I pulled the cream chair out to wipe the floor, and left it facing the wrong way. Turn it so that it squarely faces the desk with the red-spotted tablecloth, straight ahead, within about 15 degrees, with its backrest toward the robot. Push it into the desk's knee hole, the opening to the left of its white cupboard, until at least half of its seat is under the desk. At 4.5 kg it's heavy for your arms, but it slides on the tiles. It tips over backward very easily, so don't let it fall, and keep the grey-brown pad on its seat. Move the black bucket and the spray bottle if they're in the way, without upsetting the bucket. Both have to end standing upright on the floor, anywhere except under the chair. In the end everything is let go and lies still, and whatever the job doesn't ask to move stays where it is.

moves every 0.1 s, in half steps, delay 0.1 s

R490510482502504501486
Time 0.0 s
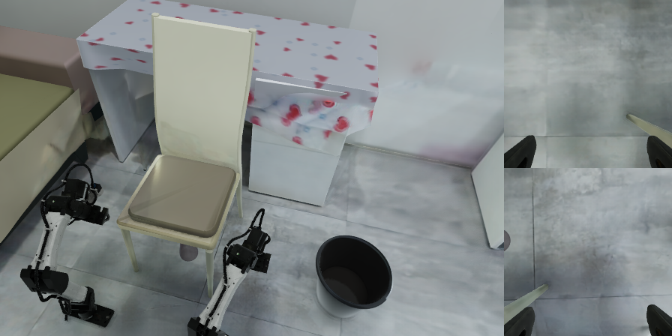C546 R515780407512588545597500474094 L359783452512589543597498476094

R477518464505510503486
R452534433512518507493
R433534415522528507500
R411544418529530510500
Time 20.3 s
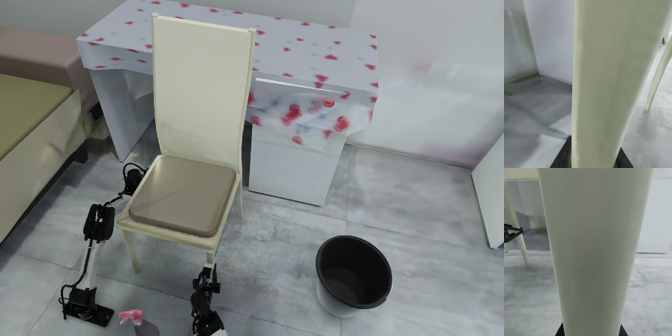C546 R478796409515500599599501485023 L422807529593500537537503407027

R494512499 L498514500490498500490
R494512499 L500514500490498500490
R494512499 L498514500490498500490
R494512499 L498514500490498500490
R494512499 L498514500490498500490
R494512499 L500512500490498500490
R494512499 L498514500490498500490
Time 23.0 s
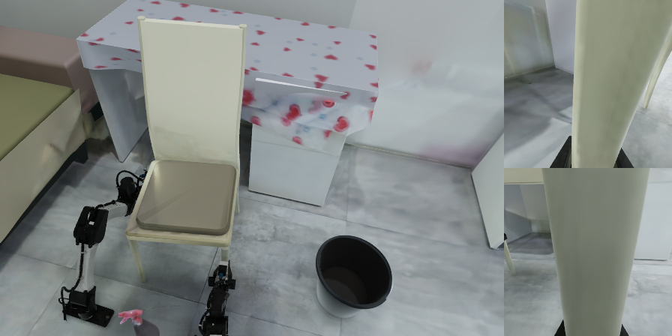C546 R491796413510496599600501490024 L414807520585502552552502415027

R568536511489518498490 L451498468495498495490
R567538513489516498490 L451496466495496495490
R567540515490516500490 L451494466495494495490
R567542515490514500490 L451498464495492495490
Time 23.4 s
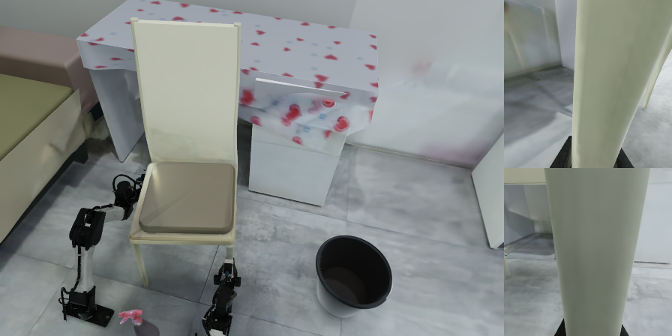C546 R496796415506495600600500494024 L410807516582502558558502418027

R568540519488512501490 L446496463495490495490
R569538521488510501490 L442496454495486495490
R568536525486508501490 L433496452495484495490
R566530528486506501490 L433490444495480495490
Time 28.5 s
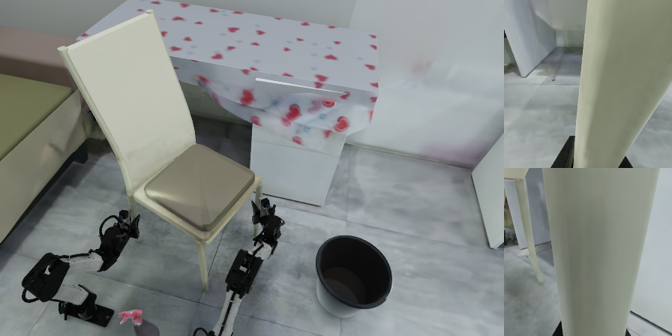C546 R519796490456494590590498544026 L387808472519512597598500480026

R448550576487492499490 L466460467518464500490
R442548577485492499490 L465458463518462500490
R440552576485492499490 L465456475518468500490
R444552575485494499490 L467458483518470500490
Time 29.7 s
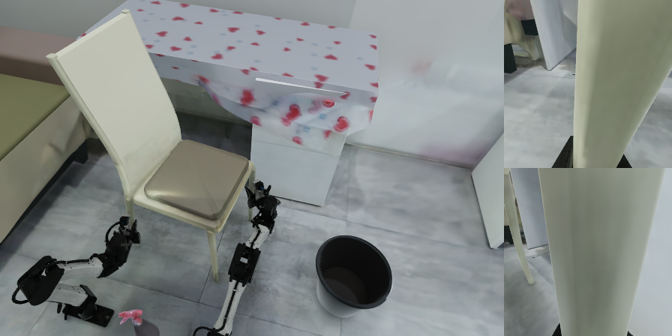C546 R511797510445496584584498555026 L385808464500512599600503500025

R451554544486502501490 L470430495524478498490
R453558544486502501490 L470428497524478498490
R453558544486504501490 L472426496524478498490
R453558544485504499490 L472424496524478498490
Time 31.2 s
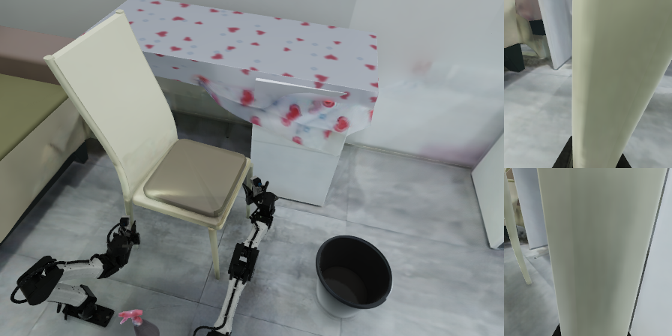C546 R509797514443496582582498557026 L384808463496512599600504504025

R494502501 L501490504
R496504501 L501488506
R497504503 L499486506
R497504503 L500484508
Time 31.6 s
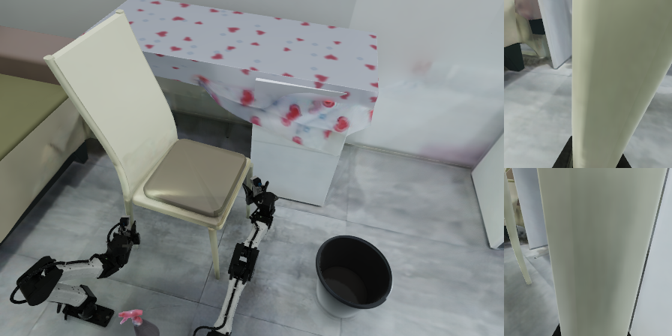C546 R509797514443496582582498557026 L384808463496513599600504503025

R496504501 L500482508
R496502501 L500480508
R496502501 L498478511
R497502503 L498476511
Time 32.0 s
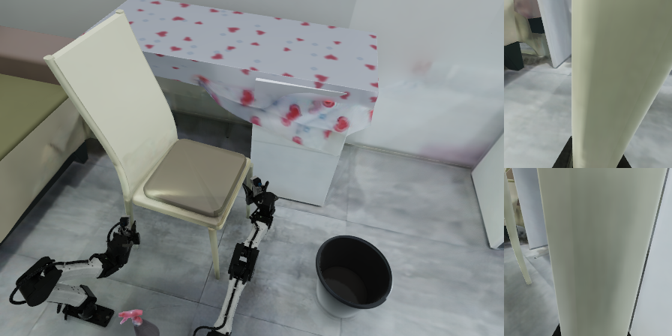C546 R509797514443496582582498557026 L384808463496514599600504503025

R496502501 L498476511
R496502501 L498476511
R496502501 L498476511506500501490
R496502501 L498476511506500501490
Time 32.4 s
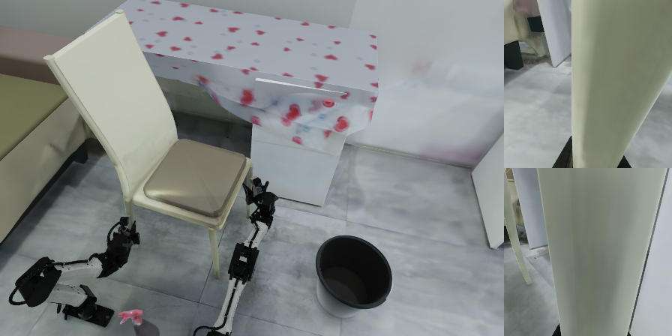C546 R509797514443496582582498557026 L384808463497515599600504503025

L498476511506500501490
L498476511506500501490
L498476511506498501490
L498476511506500501490
L498476511506500501490
L498476511506498501490
L498476511506498501490
L498476511506498501490
L498476511506498501490
L498476511506498501490
L498476511506498501490
R498502500500500500535 L498476511506498501536
R499502502500500500535 L498476511506498501536
R498502500500500500528 L500470510509500502529
R507498496 L506438517521502501500
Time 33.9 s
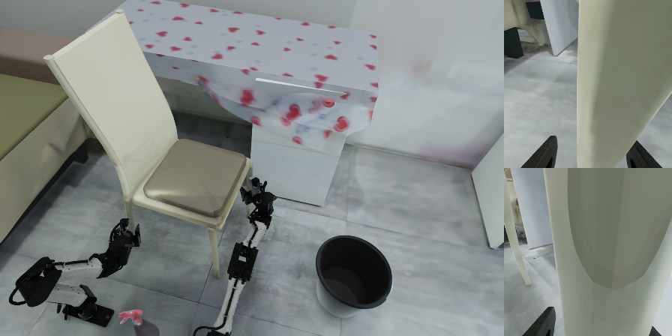C546 R506797515444496583583498556059 L383815462495522597600503505059

R515498494 L508432519523504503500
R515498494 L508434517523504503500
R511498495 L508432517523504503500
R517500477500498500534 L509432514525504502520
R532500460500498500534 L511430510529504501520
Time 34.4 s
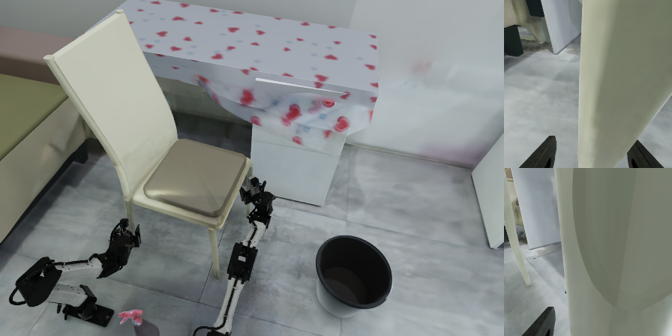C546 R506798515444496583583498556076 L383815462495522597600503505069

R551498420496502499517 L513428503535506500511
R565464390497508495500 L513426495539508499500
R557420355490526484500 L519414492544520494500
R542392338485540473500 L523398495549528489500
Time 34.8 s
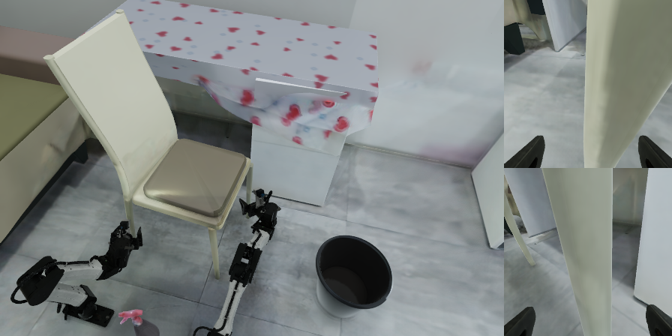C546 R516811501449508586586509550093 L381819460494522597600506505080

R519404327472554469500 L532390495548542487500
R517438328462566470500 L536380498549550482500
R514488324451572476500 L539376499549560482500
R514524322444574482500 L547378497550566486500
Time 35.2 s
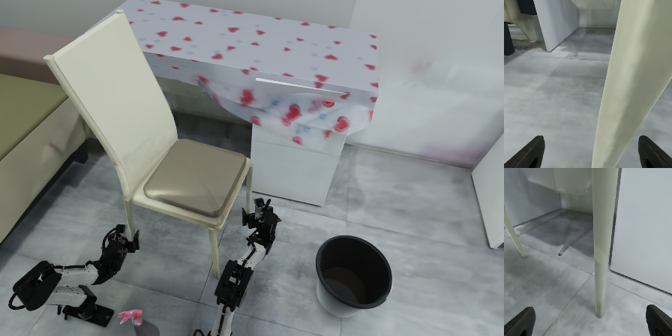C546 R517794472478524595597500523093 L380820459507521598600500493080

R505540318445572484500 L551382496549572489500
R498538314449568485500 L558380493550578493500
R488534310457562483500 L559376490552582494500
R484532309463558484500 L560376486554586496500
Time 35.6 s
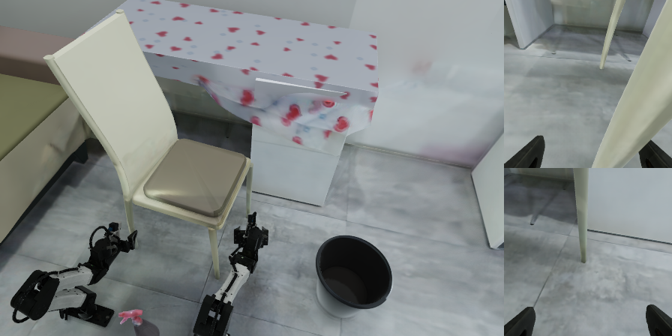C546 R514796445510544589599492492093 L379820461530522593595489472080

R465536313470550486500 L561378482557590497500
R449540319476546487500 L563378481561592498500
R428544342487534489500 L563370481566592499500
R419544363495528489500 L562354484574590499500
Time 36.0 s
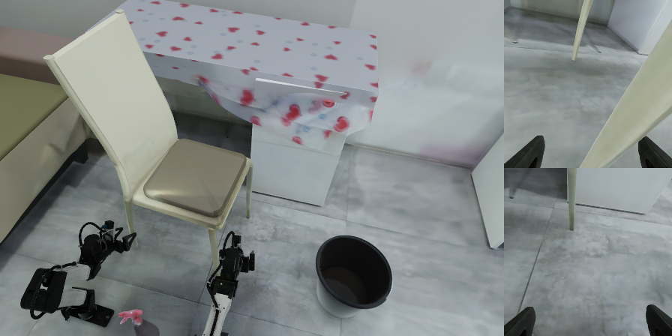C546 R501799419526548584596482480093 L380824460557523579582474449080

R417542408509526496500 L554350483581580502500
R421536444523530501500 L547362481581570506500
R438522482541544509500 L540376478580556510500
R447510508555554516500 L533384482579544512500
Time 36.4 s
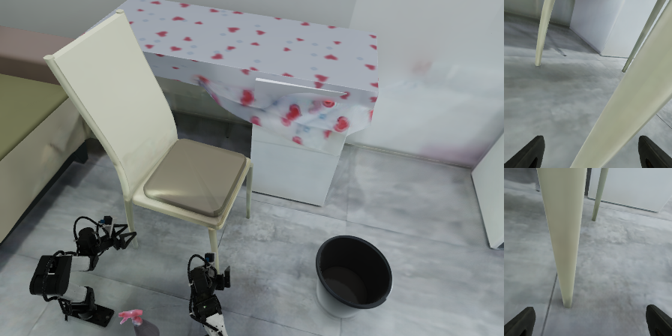C546 R478806409524543587597481483093 L384818460577514563563468430080

R470490521558556519500 L525392486577532515500
R485472522559550523500 L521398491575524515500
R505460511549538524500 L515402494573518516500
R513460503538526520500 L514404497573516516500
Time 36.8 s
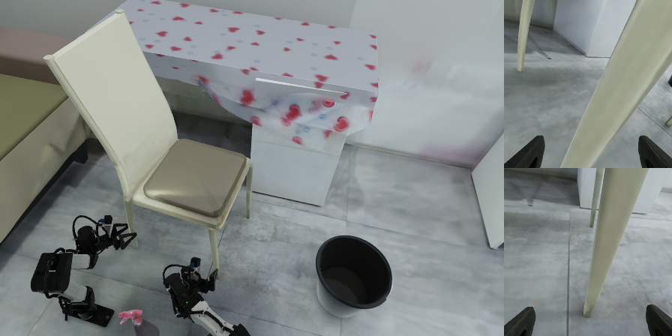C546 R471809413539528588592489463093 L386816459582511557557469424080

R514472497524518513500 L512410497571514514500
R513486495514512507500 L507426496563510514500
R513492493509510502500 L505440497554504512500
R511496493506508501500 L501454498545502510500
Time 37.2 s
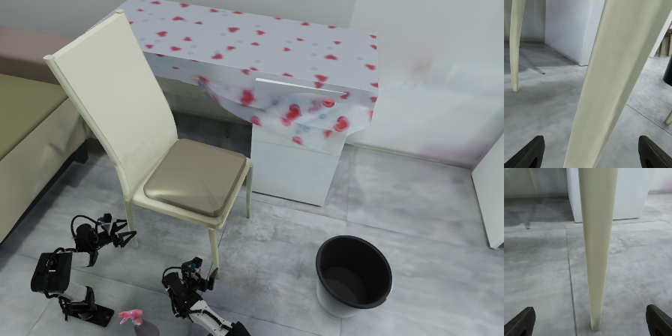C546 R472806413542523588590498457093 L387810459585504553553482417080

R509498494504506499500 L500462500536500506500
R505500497 L500470500526498504500
L498480500517498502500
L498488500508498500500
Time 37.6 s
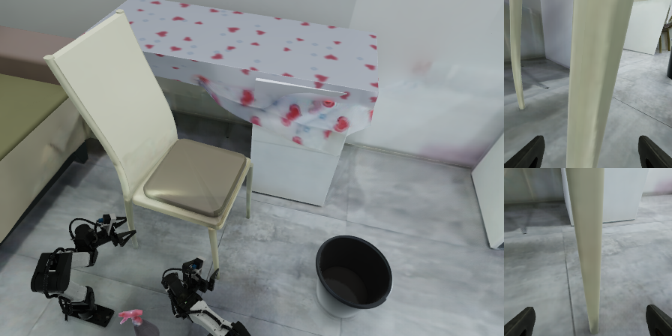C546 R473805413544521587589499455093 L387806458585500553553496415080

L499492502
hold
hold
hold
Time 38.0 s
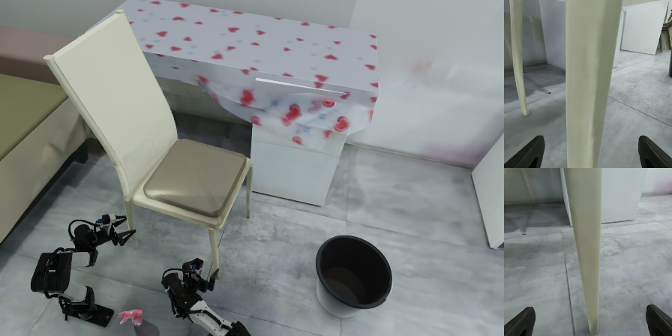C546 R473805413544521587589499455093 L387804458585498553553499415080

hold
hold
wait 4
R503502503 L500504500
R504502509501498498500 L500506502
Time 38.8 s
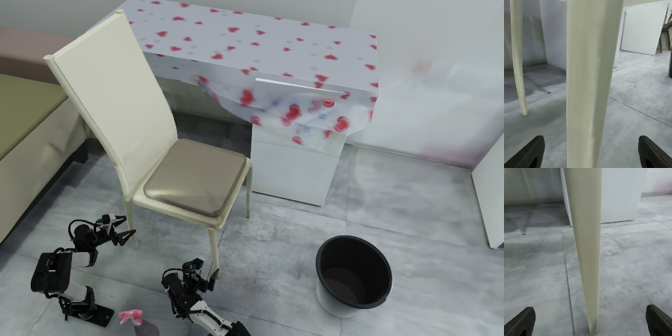C546 R473805413544521587589499455093 L387804458585498553553498415080

R508502519505498497500 L502506501
R508498527510498498500 L503508503499500502500
R510490535512498499500 L503510505
R505486540515496501500 L503512505497498503500
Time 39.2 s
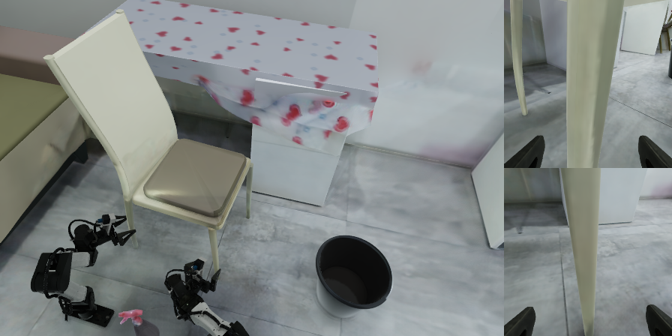C546 R475808414546518587589495454093 L387804458585498553553498415080

R504484542516494500500 L504514507
R504482544518494500500 L504514509495498503500
R505480546520492499500 L506514509
R505474546521492501500 L508516508497500505500
